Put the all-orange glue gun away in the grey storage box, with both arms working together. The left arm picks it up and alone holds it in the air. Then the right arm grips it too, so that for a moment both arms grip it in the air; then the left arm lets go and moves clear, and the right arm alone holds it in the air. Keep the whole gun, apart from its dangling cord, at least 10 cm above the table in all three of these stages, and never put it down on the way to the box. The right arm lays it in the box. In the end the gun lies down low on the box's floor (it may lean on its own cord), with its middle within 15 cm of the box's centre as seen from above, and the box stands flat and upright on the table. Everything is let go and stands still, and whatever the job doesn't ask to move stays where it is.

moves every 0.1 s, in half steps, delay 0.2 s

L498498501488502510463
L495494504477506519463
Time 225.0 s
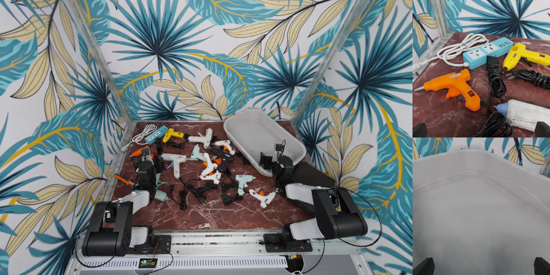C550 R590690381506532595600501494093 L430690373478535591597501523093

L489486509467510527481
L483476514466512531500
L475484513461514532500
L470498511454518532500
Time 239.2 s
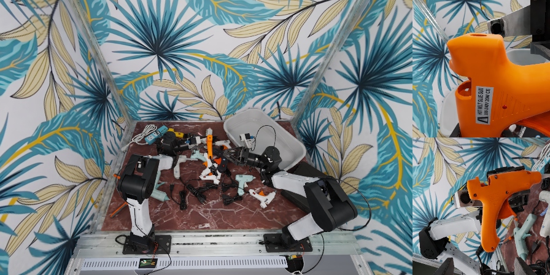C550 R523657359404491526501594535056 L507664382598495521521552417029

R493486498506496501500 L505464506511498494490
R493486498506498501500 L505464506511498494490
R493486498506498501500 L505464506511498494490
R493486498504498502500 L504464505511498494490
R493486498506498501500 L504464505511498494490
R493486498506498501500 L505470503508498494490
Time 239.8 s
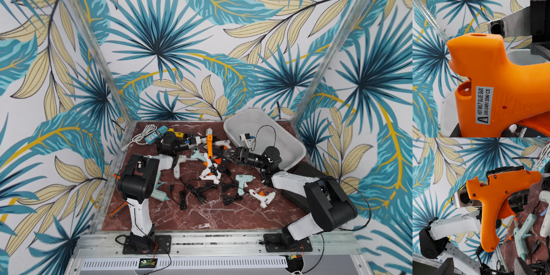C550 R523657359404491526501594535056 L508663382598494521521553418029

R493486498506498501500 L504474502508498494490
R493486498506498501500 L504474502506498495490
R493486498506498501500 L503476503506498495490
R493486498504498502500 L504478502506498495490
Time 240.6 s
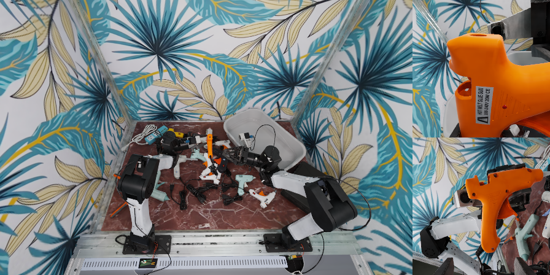C550 R522656359404490525500593536056 L508661382598493521521554418029

R500496500 L504480502505498496490
R500494500 L503480503505498496490
R500494500 L503480503505498496490
R500496500 L504480502505498496490
R500496500 L504480502505498496490
R500494500 L504480502505498496490
R500496500 L504480502505498496490
R500496500 L503480503505498496490
R500494500 L503482503505498496490
R500496500 L501482504505498496490
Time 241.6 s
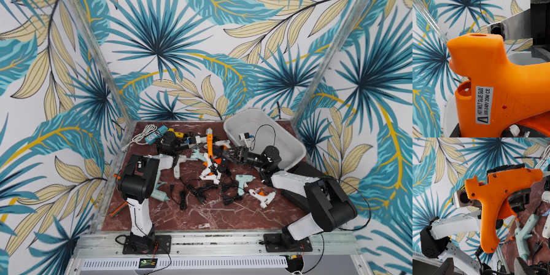C550 R522656359404490525500593536056 L508661382598493520521554419029

R500496500 L501486504
R500494500 L501486504
R500494500 L501488504
R500494500 L499490506
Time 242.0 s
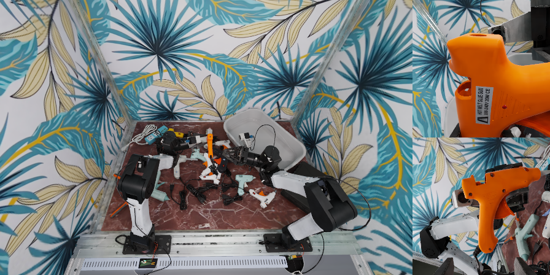C550 R522656359404490525500593536056 L508660382598492520521554419029

R500496500 L499490506
R472498507506496498500 L499490506
R448502512506494495500 L499490506
R449506513505496493500 L499490506
R454516517502500493500 L501492504
R461518519499502493500 L500494503
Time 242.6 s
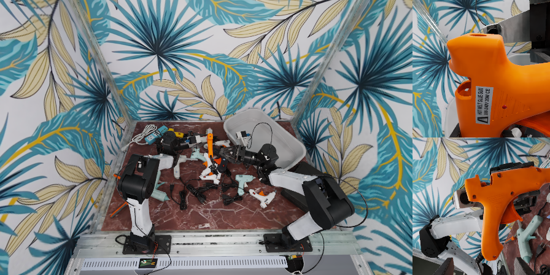C550 R517654359403490521499592540056 L508660382598491520521555419029

R458514521499504496500 L500496503
R470512517 L500496503
R477512516 L500496503
R481512515497504497500 L500496503
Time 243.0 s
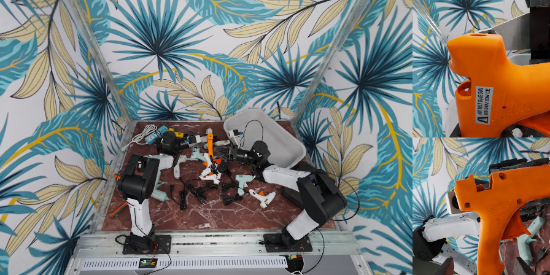C550 R510655361402492519500591541056 L508659382598491520522555419029

R480510516 L500496503
R485510513 L500496503
R486510511
R485510510
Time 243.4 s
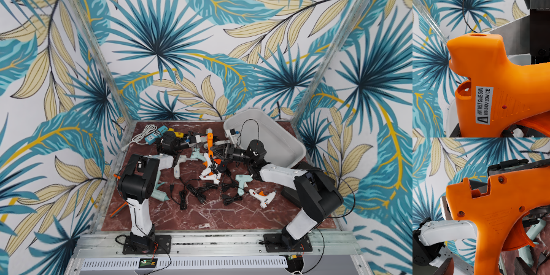C550 R507655362402492519501591541056 L508659382597491521522555420029

R483510511
R482510512
R488512510
R493512511
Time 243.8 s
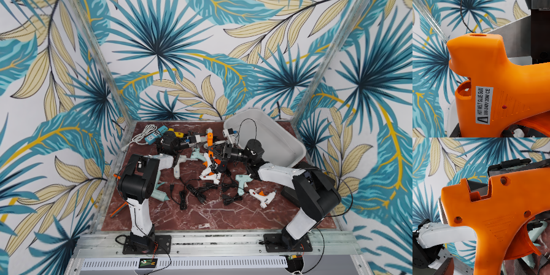C550 R505654362402492519501591540056 L508659383597491521523555420029

R496510508
R499510508
R498510507
R498510507
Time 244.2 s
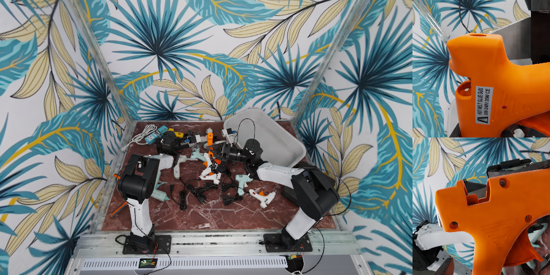C550 R504655363402493519501592540056 L508659383597491521523555420029

R498510507
R498510507
R498510507
R498510507
R498506504
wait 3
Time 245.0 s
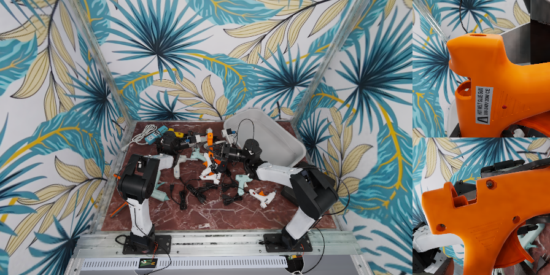C550 R503656363402494520502592539056 L508659383597491521523555420029

R500498500503500500460
R500498500501500502460
R500498500500500500463
R501502502500502500473
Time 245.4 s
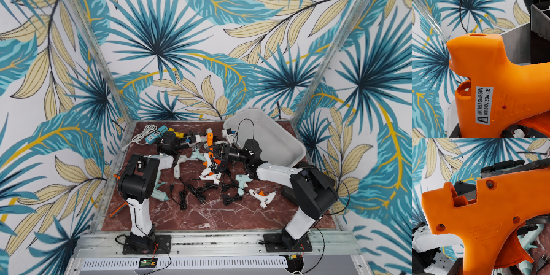C550 R503656363402493520502592540033 L508659383597491521523555420029

R501502502500502500473
R501502502500502500473
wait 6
L500500500500500500532
L500500500500500500532
L500500500501500502527
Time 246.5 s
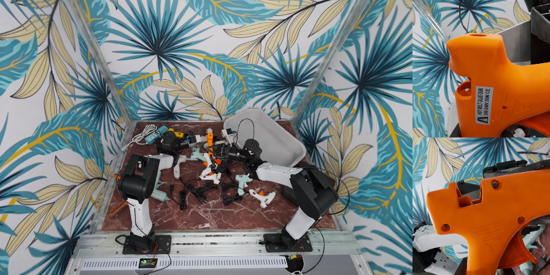C550 R503656363402493520502592540028 L508659383597491521523555420031

R500502497
R501502494
R501502494 L499504498
R501502494 L499504498
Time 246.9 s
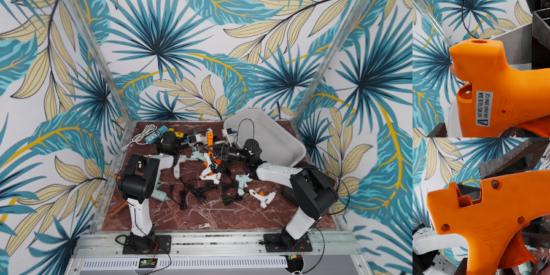C550 R503656364403493522503592540028 L508659383597490522524555420060

R501502494 L474506493
R501500494 L444510489
R528488493502504493490 L432510486501496502500
R555476491504510489490 L426510486500492500500
R581462488509516485490 L435504484502490499500
R572450493511514491490 L458500483502494499500
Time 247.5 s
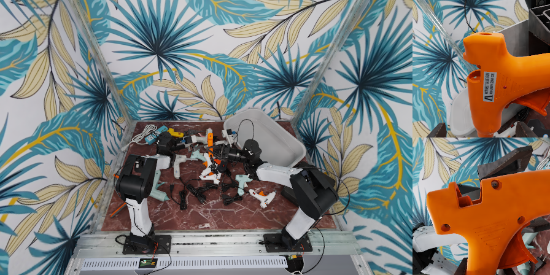C550 R504658363403496523505592539028 L502660383597491523524555420060

R573450497513514487490 L456502487502488499500
R575468500509514482490 L451504491500484500500
R585472500505516478490 L440506493500478500500
R571472499506512482490 L451502496501480502500
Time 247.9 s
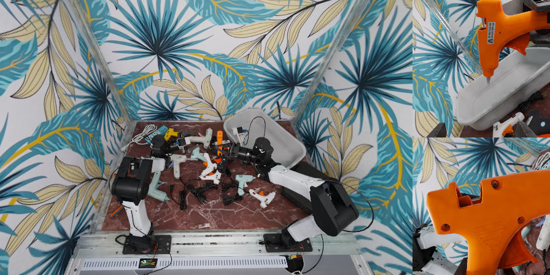C550 R515651363405500530514590542028 L495661381596491527528555421060

R569470495506510482490 L450504499503478500500
R572468500506510479490 L448508503502476499500
R584458501509512477490 L437516505500472500500
R568450498512508483490 L448512506500476500500
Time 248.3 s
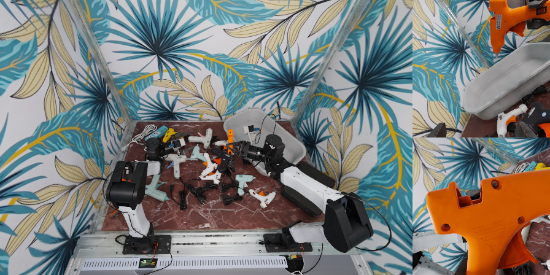C550 R527651364409510539527587541028 L488660380593491535534555424060

R565452494512504483490 L450506505503476500500
R569462495509502480490 L448506506503474500500
R582464500508504475490 L439510508501470502500
R566462495508504481490 L449508508501474502500
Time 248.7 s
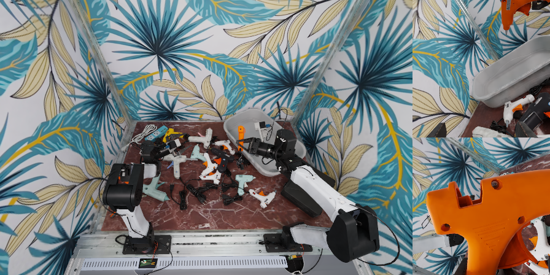C550 R538648367414519547540582540028 L481661381589491545542555428060

R562464491509500480490 L467506504501482502500
R568470491508500475490 L483510501500490500500
R581470498508502472490 L487514500497492500500
R587478509507502468490 L487514500497494500500
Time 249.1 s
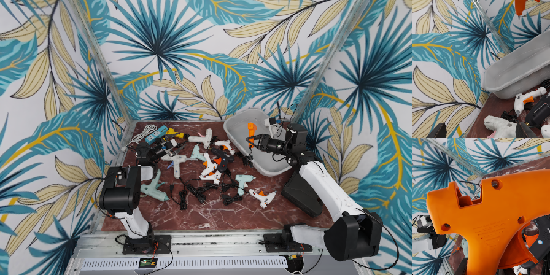C550 R552646370421530553554575538028 L476661383584490553549556433060

R581498511502500465490 L487514497497494500500
R570512507499498467490 L487514497497494500500
R569522508496500464490 L487514497497494500500
R571524511497500461490 L489512499
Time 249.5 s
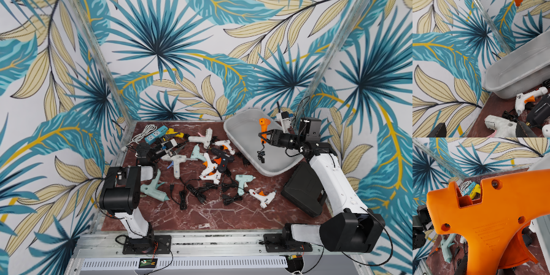C550 R566644375430542558568563537028 L476661383584490553549556433060

R560516513498498466490 L489512499
R560524516496498464490 L489512499
R558534517495496463490 L487512497
R548528515496496467490 L487512497
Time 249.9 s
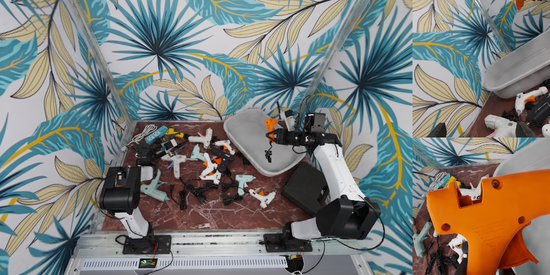C550 R576650378440556557579549535028 L476661383584490554549556433060

R548536520495496465490 L490510498
R546542522494496464490 L492506499
R539532520495496468490 L492506499
R535542523492494468490 L492506499
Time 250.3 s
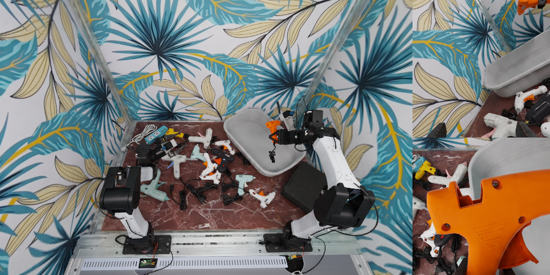C550 R582657382449567554586537535028 L475662383583490554550555433060

R530548524491492466490 L493506498
R526538523492492471490 L493506498
R518548522489488470490 L493506498
R513552523486486467490 L493504498
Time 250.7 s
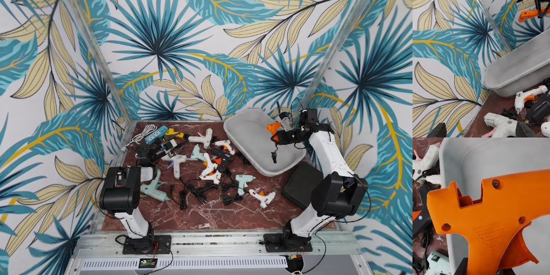C550 R589667387462578549591522535028 L475662383583490555550555433060

R509540521488488473490 L494504499
R506550521486486473490 L494504499
R505556519482486471490 L494504499
R504544517484486477490 L494504499
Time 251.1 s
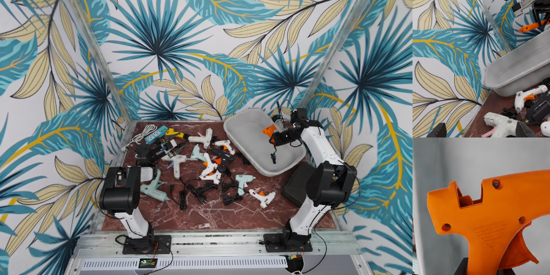C550 R591677391472587541591510540028 L475662383583490555550555433060

R498552517480484475490 L494504499
R499558514476482473490 L496504498
R499540511481486480490 L497504500
R496554508483490488490
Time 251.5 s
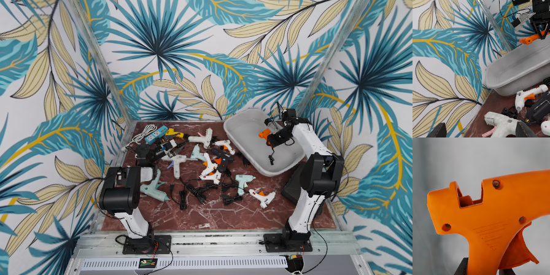C550 R591687396482593531588501547028 L474662383583490555551555434060

R498566501484494493490
R499562506489498496490
R493562511494498499490
R488558510
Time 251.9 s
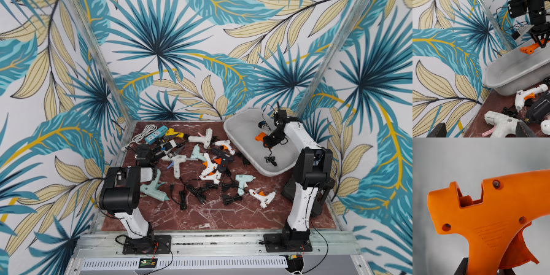C550 R590698399489597523585497553028 L474662382583490556551555434060

R488552507
R488550505495500504490
R490542503495502504490
R490536500495502504490
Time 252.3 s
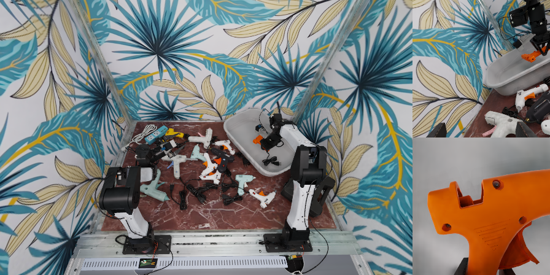C550 R590705401490597523584496554028 L474662382583490556551555434060

R492534496494502505490
R494530492494502505490
R494530489492502506490
R493530488492502506490
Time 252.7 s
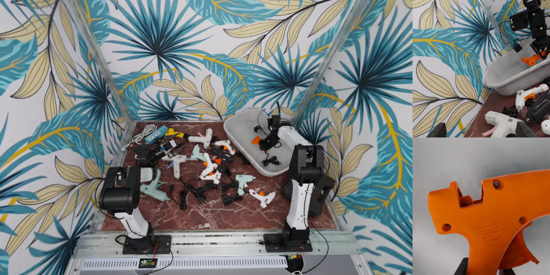C550 R589709403490597524584495554028 L474662382583490556551555434060

R493532488492502506490
R494534487491502505490
R493528485491502505490
R493522485491502505490
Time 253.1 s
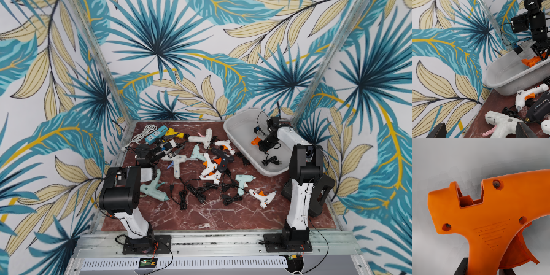C550 R589711403490596525584495554028 L474662382583490556551555434060

R493518485491502505490
R493514485492502506490
R493514485492502506490
R493514485491502505490
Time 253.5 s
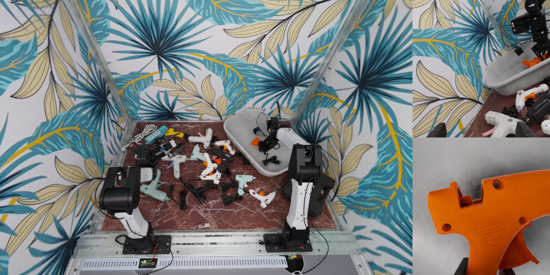C550 R589713403491596525584495554028 L474662382583490556551555434060

R492514484491502505490
R492514484491502505490
R495514484491504505490
R495514484489504506490
R493514482489502506490
R492514484489502506490
R493512485492502506490
R493512485492504506490
R493512485492504506490
R492510484492502506490
R493510482492502506490
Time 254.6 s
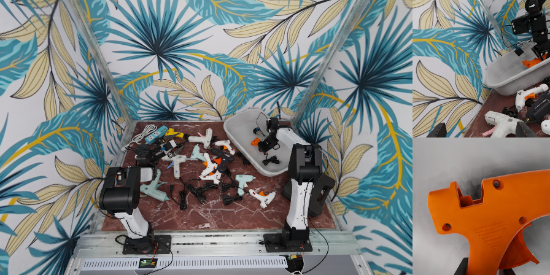C550 R589713403491596525584494554028 L474662382583490556551555434060

R493510482489502506490
R493508482489504506490
R495508484491504508490
R492512484491502508490
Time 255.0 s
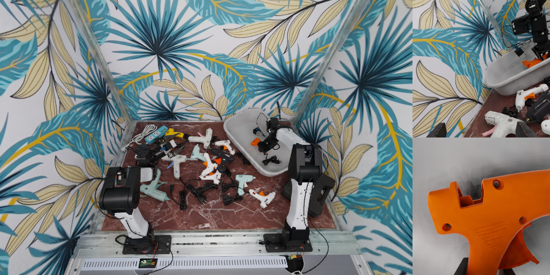C550 R589714403491596525584494554028 L474662382583490556551555434060

R492518484491502505490
R492518484491502505529
R493518482489504506529
R493516482489504506525
R493516482489504506500
R493516482489502506500
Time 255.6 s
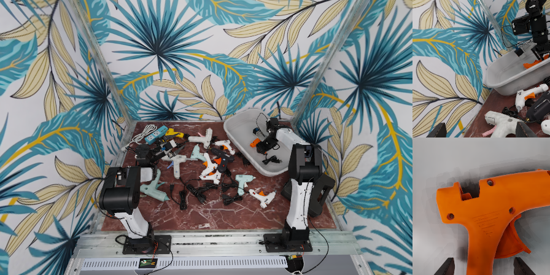C550 R589714404491596525584494554055 L474662382583490556551555434060

R493516482489502506500
R497496477489502506500
R497474471489504506500
R501438463491502508500
R505400459495502509500
R510360461505502512500
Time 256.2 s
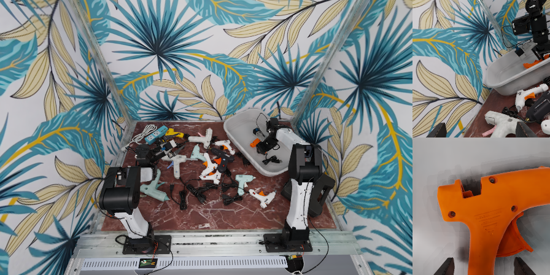C550 R589714402491597523584495554056 L474663382583490556551555434060

R509330464513502515500
R512330461518502519500
R513344456518502522500
R505398459508500519500
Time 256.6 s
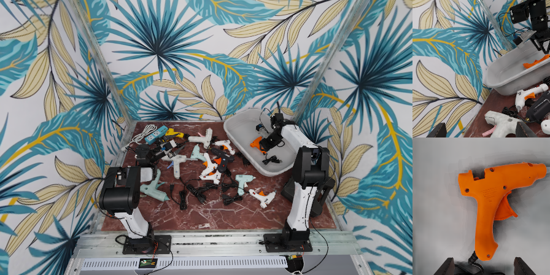C550 R590695399488595529584494554056 L474663383583490556551555434060

R497442468501500514500
R491474476496500511500
R491484479495500509500
R493482482495500509500
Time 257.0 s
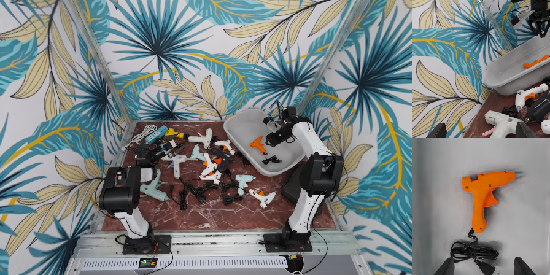C550 R592684396485593534584494553056 L474663383583490556551555434060

R493482482495500509500
R495482484496500511500
R494482487498500510500
R494482487498502510500
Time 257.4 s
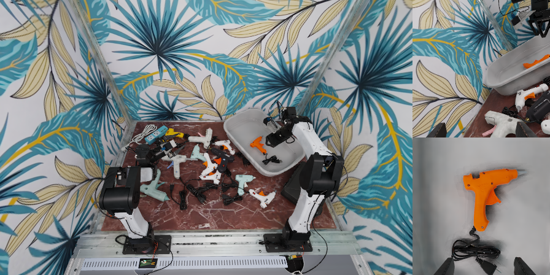C550 R592684396485593533584495554056 L474663383583490556551555434060

R494482487498502510500
R494482487498502510500
R494482487498502510500
R494482487498502510500
R494482487498502510500
R495482488498502507500
R499482493
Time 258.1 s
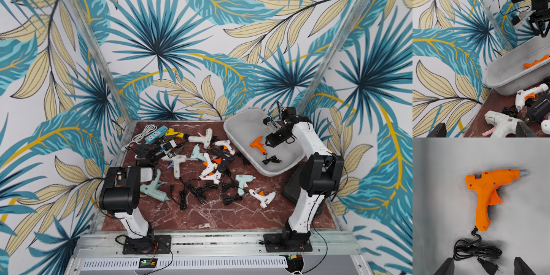C550 R591684395483593532584496554056 L474663383583490556551555434060

R500482497
R500486497
R502486499
R502486499
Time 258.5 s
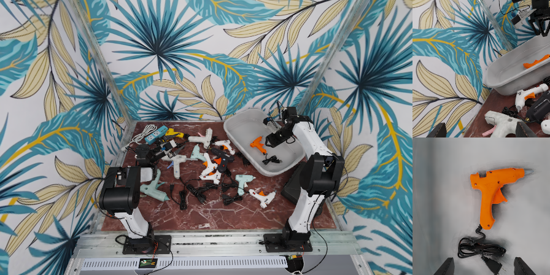C550 R591684394482593531584499555056 L474663383583490556551555434060

R502486499
R502488499
R502488499
R502488499
R503488500
R502488499
R503490500
R502492499
R502492499
R501492502
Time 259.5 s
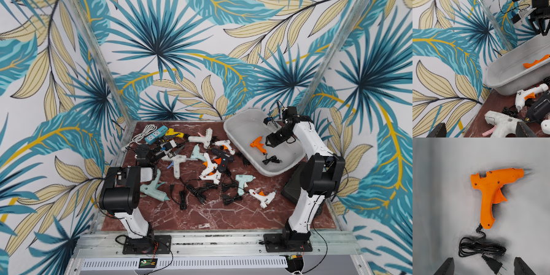C550 R591683394481593531584499554056 L474663383583490556551555434060

R500494500
R501494502
R502494499
R502494499
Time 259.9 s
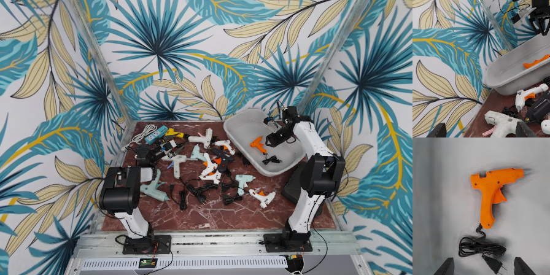C550 R591683394481593531584499554056 L474663383583490556551555434060

R503494500
R503494500
R501494502
R500494500
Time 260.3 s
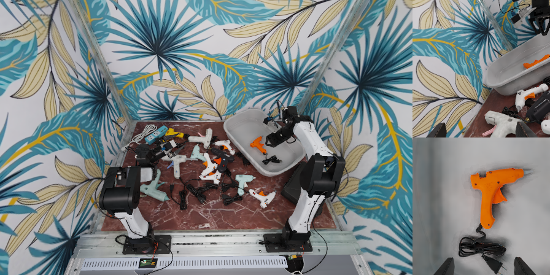C550 R591683394481593531584499554056 L474663383583490556551555434060

R500494500
R500496500
R500494500
R500496500
